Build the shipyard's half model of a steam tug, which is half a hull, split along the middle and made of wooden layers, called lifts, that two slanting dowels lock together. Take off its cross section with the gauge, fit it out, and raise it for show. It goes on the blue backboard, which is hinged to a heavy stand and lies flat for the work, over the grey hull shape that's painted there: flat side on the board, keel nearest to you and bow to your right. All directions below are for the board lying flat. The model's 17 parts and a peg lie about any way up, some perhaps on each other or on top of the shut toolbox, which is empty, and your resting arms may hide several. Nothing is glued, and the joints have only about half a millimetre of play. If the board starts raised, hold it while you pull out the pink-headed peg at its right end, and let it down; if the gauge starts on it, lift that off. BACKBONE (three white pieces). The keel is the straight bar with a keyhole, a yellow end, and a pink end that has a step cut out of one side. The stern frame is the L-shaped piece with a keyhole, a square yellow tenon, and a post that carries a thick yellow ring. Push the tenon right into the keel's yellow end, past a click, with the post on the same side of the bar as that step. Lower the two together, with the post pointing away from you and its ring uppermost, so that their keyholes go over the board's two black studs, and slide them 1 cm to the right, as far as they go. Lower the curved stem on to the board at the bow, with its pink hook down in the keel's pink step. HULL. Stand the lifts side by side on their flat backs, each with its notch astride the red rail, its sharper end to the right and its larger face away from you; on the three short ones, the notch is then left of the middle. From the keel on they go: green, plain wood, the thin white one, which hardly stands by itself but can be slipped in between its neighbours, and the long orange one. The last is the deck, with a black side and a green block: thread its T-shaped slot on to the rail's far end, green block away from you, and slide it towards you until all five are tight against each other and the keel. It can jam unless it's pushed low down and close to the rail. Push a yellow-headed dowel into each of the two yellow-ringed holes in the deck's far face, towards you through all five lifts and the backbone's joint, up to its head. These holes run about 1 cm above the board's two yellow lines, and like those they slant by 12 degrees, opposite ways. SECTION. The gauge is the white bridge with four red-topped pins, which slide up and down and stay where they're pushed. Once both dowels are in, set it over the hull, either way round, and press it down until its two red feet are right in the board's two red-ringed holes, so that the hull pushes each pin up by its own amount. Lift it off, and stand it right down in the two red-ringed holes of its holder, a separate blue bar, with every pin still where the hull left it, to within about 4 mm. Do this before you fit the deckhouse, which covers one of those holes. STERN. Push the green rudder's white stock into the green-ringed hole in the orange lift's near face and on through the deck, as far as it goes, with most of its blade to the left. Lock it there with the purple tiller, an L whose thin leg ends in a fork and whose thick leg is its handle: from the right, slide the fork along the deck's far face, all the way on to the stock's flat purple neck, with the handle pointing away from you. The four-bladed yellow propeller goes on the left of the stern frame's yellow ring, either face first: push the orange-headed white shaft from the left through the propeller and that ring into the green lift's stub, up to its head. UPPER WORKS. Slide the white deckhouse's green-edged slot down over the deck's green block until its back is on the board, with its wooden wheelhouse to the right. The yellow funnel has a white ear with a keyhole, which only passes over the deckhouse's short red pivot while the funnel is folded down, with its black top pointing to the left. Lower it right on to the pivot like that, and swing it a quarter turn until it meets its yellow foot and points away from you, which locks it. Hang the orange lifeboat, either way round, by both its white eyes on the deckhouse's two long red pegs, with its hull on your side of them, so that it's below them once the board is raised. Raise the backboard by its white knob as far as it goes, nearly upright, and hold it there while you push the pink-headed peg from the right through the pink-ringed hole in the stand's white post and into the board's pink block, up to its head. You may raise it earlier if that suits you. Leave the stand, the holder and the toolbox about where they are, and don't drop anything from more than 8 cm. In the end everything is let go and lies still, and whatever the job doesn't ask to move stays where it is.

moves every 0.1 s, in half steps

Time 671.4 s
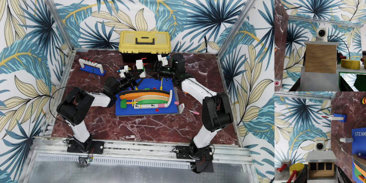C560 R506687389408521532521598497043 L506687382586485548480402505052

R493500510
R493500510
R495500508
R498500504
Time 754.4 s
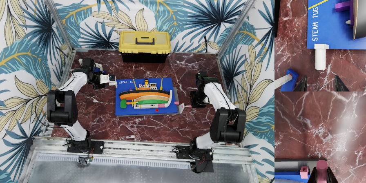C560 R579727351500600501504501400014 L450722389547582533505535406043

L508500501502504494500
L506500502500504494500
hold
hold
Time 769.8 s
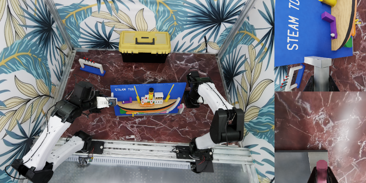C560 R570727351500600501504501400014 L458690345548569553504559419022

L503506484
L503506484
L503506484
L503506484
L503506484
L501504490498502498490
L502500494500500498490
L500498500
hold
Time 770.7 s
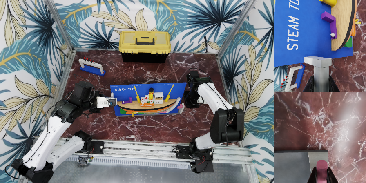C560 R570727351501600501503501400014 L458690345548569553504559420022

hold
L502498498
L502498498
L502498496
L502498496
L502498496
L502498498
L502498496
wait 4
R500500500500498500514 L500498498500500500514
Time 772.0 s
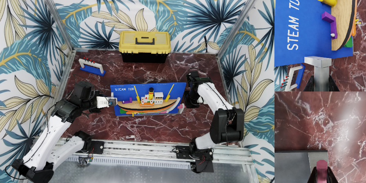C560 R570727351501600501503501400014 L458690345549569553504559419022

R500500500500498500510 L500498500502500500512
R500500500500498500508 L500498500502498500511
R506500502 L491498509504492504500
R508500501 L489500511504492506500
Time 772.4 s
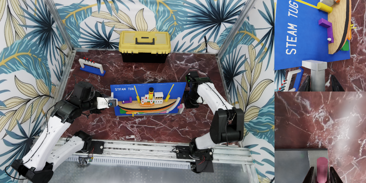C560 R569727351500600501504501400024 L459690343553569550503558418033

R508500501 L487502513505492508500
R506500502 L487502513505492508500
R506500502 L489502511504492506500
R504500500 L493500508502494504500
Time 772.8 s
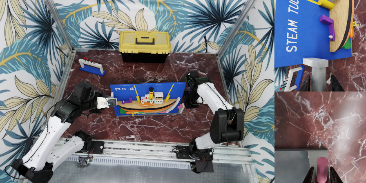C560 R569727351500600501504501400024 L458690344550569553504559419033

R504494500 L492494501
R504490500 L490486495
R504484500 L487480489
R504480500 L487472485
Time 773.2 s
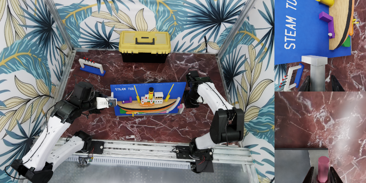C560 R569726351500600501505501400024 L457690343548570553504558419033

R504478498 L479446481502498496500
R504478496 L473424478498494494500
R504476494 L472392500487476485500
R503476492 L477380520475462478500
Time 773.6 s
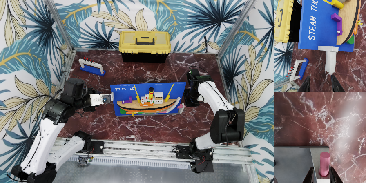C560 R569723352500600502505502400024 L452676344545568558514558420033

R511442513512492501500 L480412537462446470500
R518408537528482504500 L481448541456436465500
R534374556548470503500 L476484538453430461500
R540358558558460500500 L475490540455426459500
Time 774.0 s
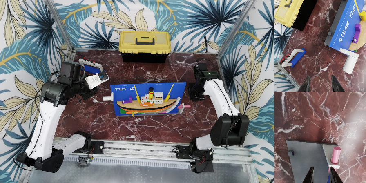C560 R574710359498598518511518402024 L449668353537574556547537420033

R570402522535456490500 L473494548457424459500
R596448492511456479500 L475492552457422459500
R595508456480450477500 L476498556459422459500
R580540437463444480500 L476504556459422461500
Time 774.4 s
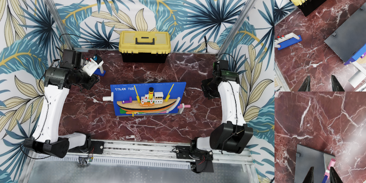C560 R590701357503597525528523407024 L445669362530580552579510439033

R532532462475428484500 L473528554459420461500
R493518486491414489500 L476546556459420461500
R459494515512406493500 L479574545468432466500
R440480530524406496500 L485596541474444472500
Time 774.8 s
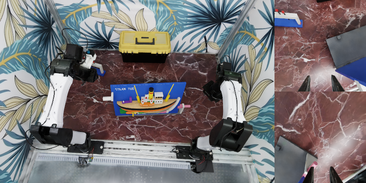C560 R591704354501598519562514423024 L441679369524587543595487473033

R429464543536406498500 L490594535483460479500
R423458545542408497500 L494570536495470482500
R429458543540416497500 L496538536503478486500
R432460538538422498500 L498522532505484488500
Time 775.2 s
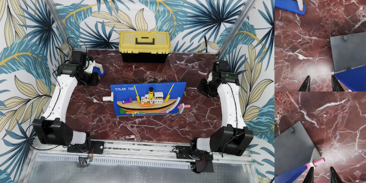C560 R581699359492594532588522459024 L440693371523589539597480490033

R442464532534436498500 L500504526507492492500
R448466527532446498500 L501498518506496494500
R457470523528460500500 L501496512504498496500
R467476518522470503500 L499498508
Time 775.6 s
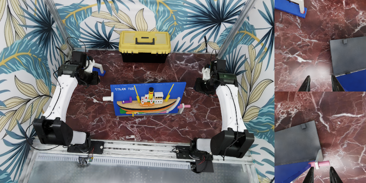C560 R576695362485591540596523484024 L440693373523588542597478492033

R477484514516480503500 L499498508
R481488511512486503500 L499498508
R483490509510490505500 L500498506
R482490507508494505500 L500500504
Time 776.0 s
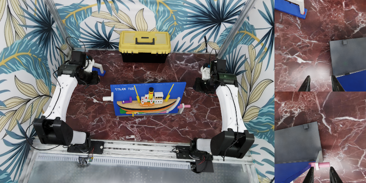C560 R575695363484590541597522489024 L440693374524588542597477492033

R484492507508494505500
R484492507508496505500
R488492507508496505500
R492494505506498504500
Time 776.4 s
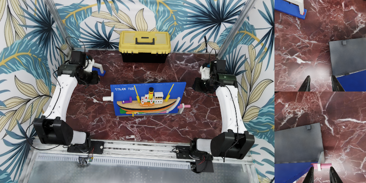C560 R573694363482588543597524491024 L440693374524587542597477492033

R496496504
hold
hold
hold
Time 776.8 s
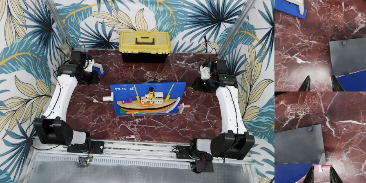C560 R573693364481587545596525492024 L440693374524587542597477492033

hold
hold
hold
hold
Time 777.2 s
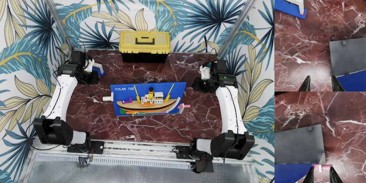C560 R573693364481587545596525492024 L440693374524587542597477492033

hold
hold
hold
hold
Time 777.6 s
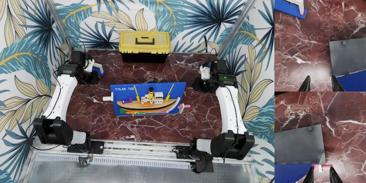C560 R573693364481587545596525492024 L440693374524587542597477492033

hold
hold
hold
hold
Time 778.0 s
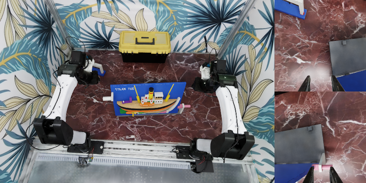C560 R573693364481587545596525492024 L440693374524587542597477492033

done
